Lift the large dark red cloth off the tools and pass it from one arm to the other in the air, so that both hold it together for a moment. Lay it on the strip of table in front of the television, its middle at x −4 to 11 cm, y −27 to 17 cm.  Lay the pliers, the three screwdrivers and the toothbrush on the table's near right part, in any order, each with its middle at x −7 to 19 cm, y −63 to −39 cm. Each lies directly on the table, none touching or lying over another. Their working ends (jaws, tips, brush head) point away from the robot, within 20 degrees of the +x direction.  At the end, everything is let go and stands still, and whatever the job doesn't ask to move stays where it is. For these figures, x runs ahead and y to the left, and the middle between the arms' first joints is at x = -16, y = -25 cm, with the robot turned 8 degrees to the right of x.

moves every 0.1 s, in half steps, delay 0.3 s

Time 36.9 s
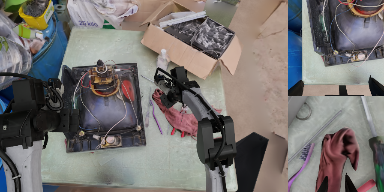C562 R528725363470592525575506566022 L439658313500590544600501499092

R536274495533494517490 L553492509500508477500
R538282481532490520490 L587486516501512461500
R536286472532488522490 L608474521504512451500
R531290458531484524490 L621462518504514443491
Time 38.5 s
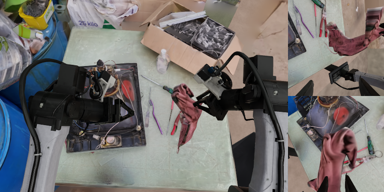C562 R542646321438572531556513582022 L491646311572566519569429485063

R464468406515488516490 L568432451471520458500
R469474426511490513490 L544448466481514470500
R472476439511490513490 L524462479489508479500
R478478457510492511490 L511472488493504486500
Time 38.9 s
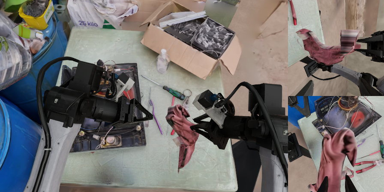C562 R538643302432566532550511586022 L505638305587550500550414490063

R483480471508494508490 L508478492496504491500
R484480480508494508490 L508480492500504492500
R486480482506496508490 L508482494500504494500
R486480482507496506490 L506484493501502494500
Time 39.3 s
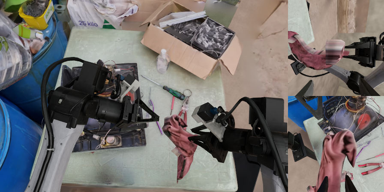C562 R535642296429563531548511587022 L508635302590543495543410495063

R488480483507496506490 L503488497
R489482485507496506490 L500494498
R494486490505498505490 L501496496
R497492495 L500496498
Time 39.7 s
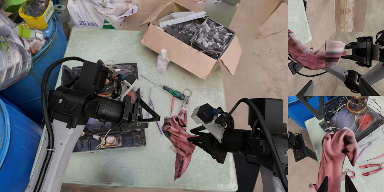C562 R534641295428563531547511588022 L509633302591541493540409495063

hold
hold
hold
hold
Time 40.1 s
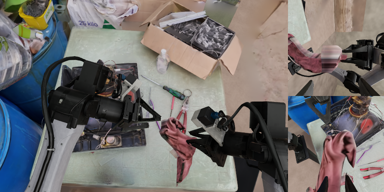C562 R533639293426560531545510589022 L509633302591540493540408495063

hold
hold
hold
hold
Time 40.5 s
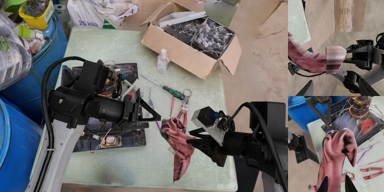C562 R533639293426560531545510589022 L509633302591540493540408495063

hold
hold
hold
hold
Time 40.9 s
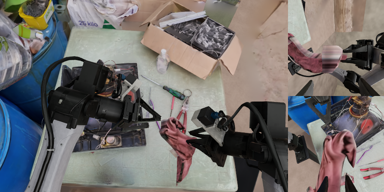C562 R533639293426560531545510589022 L509633301591540493540408495063

hold
hold
hold
hold
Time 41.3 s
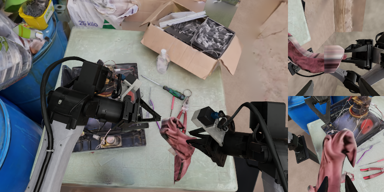C562 R533639293426560531545510589022 L509633301592540493539408495063

hold
hold
hold
hold
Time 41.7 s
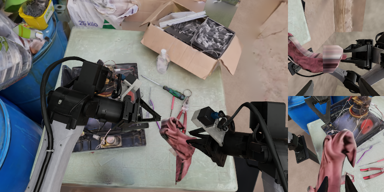C562 R533639293426560531545510589022 L509633301592540493539408494063

hold
L521512499501502502500
L542520498503506503500
L555536493497504505500
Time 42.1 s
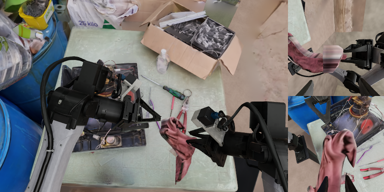C562 R533639293426560531545510589022 L509633301592540493539408494063

L559552494490500508500
L555558495483496508500
L549556496481494510500
L527546499481492510500
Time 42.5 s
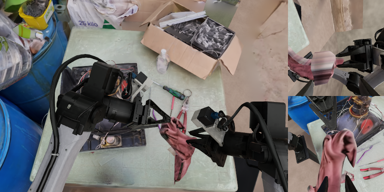C562 R533639293426560531545510589022 L519633301592538492537409482063

L510536500483492510500
L500528502487494509500
L498524501492496506500
L498524501493498504500
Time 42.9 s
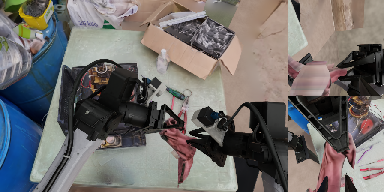C562 R533639293426560531545510589022 L525637300592539492538409486063

L498524500493498504500
L500520502495498505500
L500512502
L500506500
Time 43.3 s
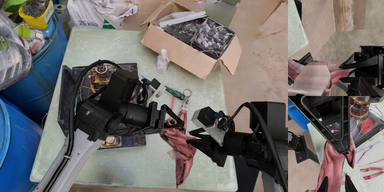C562 R533639293426560531545510589022 L525638300591540492540409489063

L500506500
hold
hold
hold
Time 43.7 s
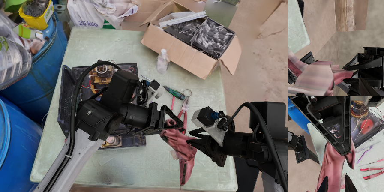C562 R533639293426560531545510589022 L525640300591542492541409490063

hold
hold
hold
L500500500500500500460
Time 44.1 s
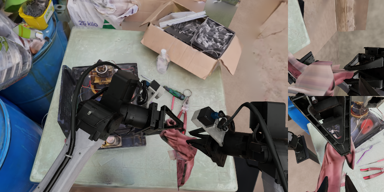C562 R533639293426560531545510589022 L525640300590542492541409491063

L500500500500500500460
L500500500500500500460
L500498498500500500476
L500498498498502500482
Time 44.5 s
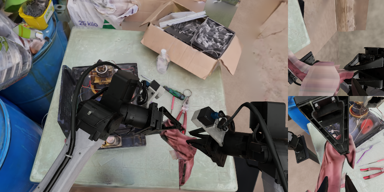C562 R533639293426560531545510589022 L525640300590542492541409491024

L500498498500502500482
L500498498500502498482
L502496500
L502496499
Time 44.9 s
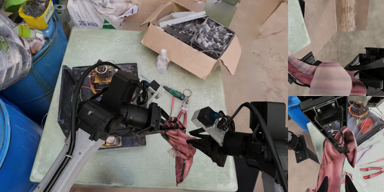C562 R533639293426560531545510589022 L525641300590542492542410491019

L500496498
L500496498
L502496499
L502496499
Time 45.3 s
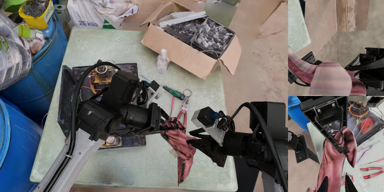C562 R533639293426560531545510588022 L525641300590543492542410491019

hold
hold
hold
hold
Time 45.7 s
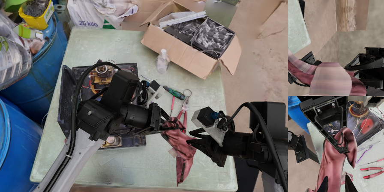C562 R533639293426560531545510589022 L525640300590542492541409491019

hold
R500500500500500500525
R500500500500500500525
R500500500500500500519
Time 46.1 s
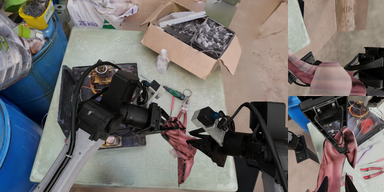C562 R533639293426560531545510589022 L525640300590542492541409490019

L499502504
R528492503510512500500 L494528499495486503490
R556484506520524501500 L491554494491474504490
R586488518520538495500 L471582484481464510490
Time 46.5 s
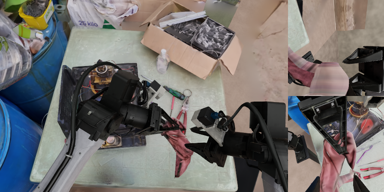C562 R533639293426560531545510589045 L525640300591541491540409490019

R600498527515542491500 L455592482476458513490
R593526548487542486500 L426588490479464519490
R581548564467538485500 L403582498484474523490
R575562572455548481500 L391574508491482527490
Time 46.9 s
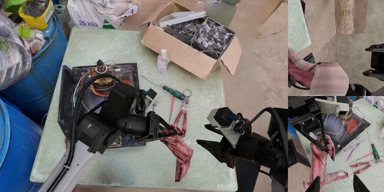C562 R544637296434557548560502580045 L524648297591540497540409495019

R577578579450562477500 L389570507502492525490
R568594581450576477500 L394568504506500524490
R562600575455586474500 L394572502510504527490
R549630576448590479500 L398576505510508527490
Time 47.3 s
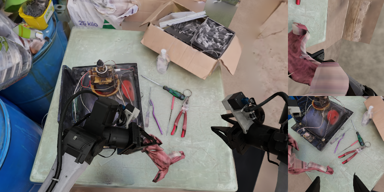C562 R556642307448567553574505567045 L508662294585552502551415514019

R542654581443590482500 L397586509507510529490
R527666581442582483500 L393596508507510531490
R516664574446574484500 L391600506506510533490
R503660569450564487500 L393602500504510532490
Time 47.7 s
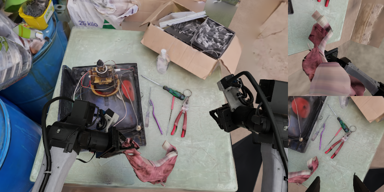C562 R561658324476583550594506534045 L489673294578562502561423518019

R494656566453558488500 L396602495500510531490
R485648568459552490500 L402602490497510528490
R481632576465548491500 L406600487496510526490
R479624577467546492500 L415598487496508524490
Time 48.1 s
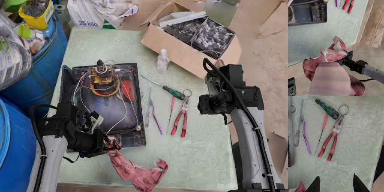C562 R559681335490595531599508508045 L476685296571570502569429517019

R476624572467544492500 L419596486495508519490
R480606557471536491500 L426592483494508517490
R485584544478530490500 L431590481492506515490
R498544524490520491500 L439580479493506513490
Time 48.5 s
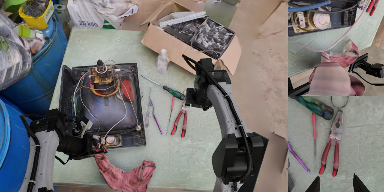C562 R554704348495599510599506486045 L463699295565576501575436517019

R505518512498514491500 L446572478493506511490
R508504500498508491500 L464550481492506508490
R507502498498504491500 L478530480492504506490
R508504500498502491500 L486516482492502506490
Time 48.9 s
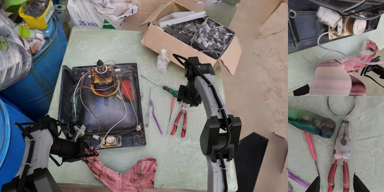C562 R550717355496600499596503473045 L452712295561579501578440516019

R507508496496502491500 L487514484493500504490
R507508498498502491500 L489514485493500504490
R505510497498502493500 L489514485493500504490
R503508497 L491512487493500504490
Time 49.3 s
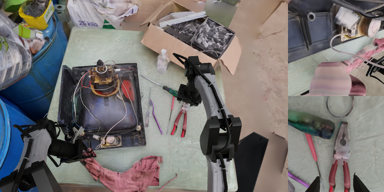C562 R550716356497600499596503471045 L451715295560580500579441514019

R503506497 L494508492
R500504498 L497504495
hold
hold
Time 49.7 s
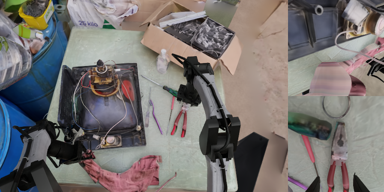C562 R551717356500600499596500471045 L449716294559581498580442515019

hold
hold
R505518503500500502507 L500500500500500500540
R512534509500502502507 L500500500500500500540
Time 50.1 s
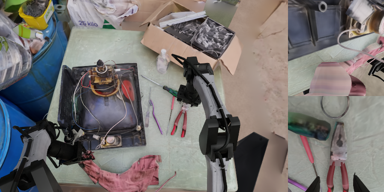C562 R551718355501600498596499470045 L449716293558581497581443516019

R513554505 L500500500500500500540
R513566499 L500500500500500500514
R511566490 L490490489498504510506
R511562490 L479482478497510520500
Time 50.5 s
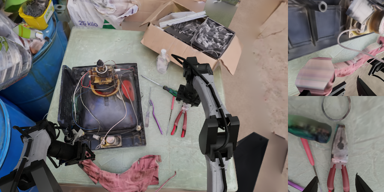C562 R551719357500600500596499470051 L449716293558581497581443516061

R511542490 L468470465497516530500
R511526490 L455460464498520541500
R510514492 L453458472502520542500
R510510494 L452462480502520540500
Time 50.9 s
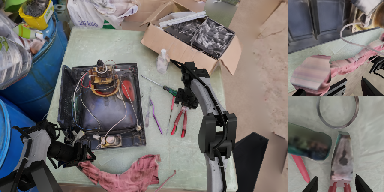C562 R551728357501600499596499470051 L448716290555583492583447516070

R510510494 L465472491505516530500
R510510494 L475480502505512520500
R510508494 L483482508507508512500
R505504497 L489482510508508508500
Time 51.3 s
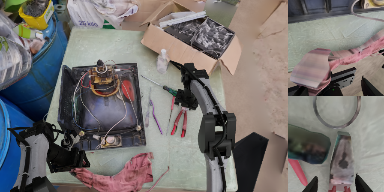C562 R551730357501600498595499470051 L443711283539591485592463511070

L493482513509506506500
L493482513509506506500
L495486511507504506500
L499492506
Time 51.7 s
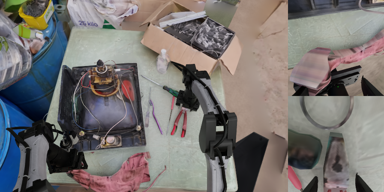C562 R553731356501600497595498469051 L441711283536592484593465509070

L501496502
hold
hold
hold
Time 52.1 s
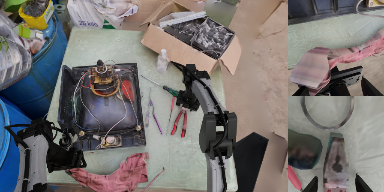C562 R553731356501600497595499470051 L441709284533593486594467507070

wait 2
L494514509513498505508
L487528517526496513508
L488542516531494518510
L496552499523494516507
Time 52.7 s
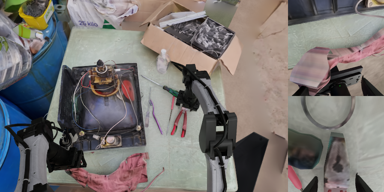C562 R552731356500600497595499470051 L441709284532594487595468506072

L498560491517494515508
L499564487513496514505
L494560484507496512505
L486554480506496510500
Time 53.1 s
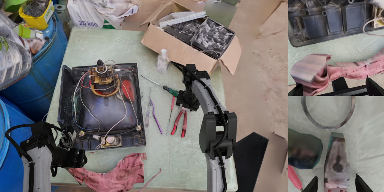C562 R552731356500600497595499470051 L437714290521597508598479501085

L475538477501496504500
L466526473
L474520479
L489520485494504499500
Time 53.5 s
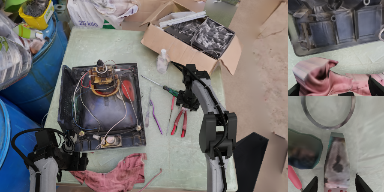C562 R552731356500600497595499470051 L435721290513598518599487500091

L501518488495504497500
L500516490495500497500
L500516490
L500516490
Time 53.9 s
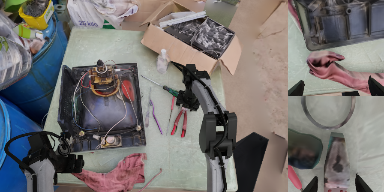C562 R552731356500600497595499470051 L432721289512598518599488500091

L500514492
L502512492
L504510493
L503506495
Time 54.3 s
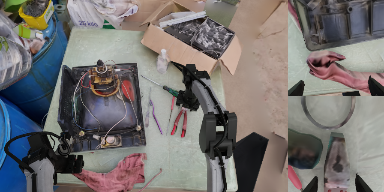C562 R552731356500600497595499470051 L431722288512598517599488500091

L503502497
hold
hold
R500500500500500500460 L502472499
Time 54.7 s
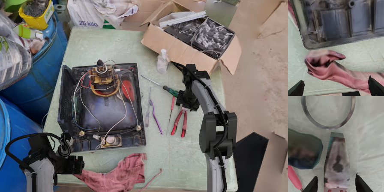C562 R552731356500600497595499470051 L432723288513598516599487501091

R500500500500500500460 L502444499
R500500500500500500466 L500404506
R500500500500500500466 L490372524513500507500
R500470500500500500466 L499360535518502511500
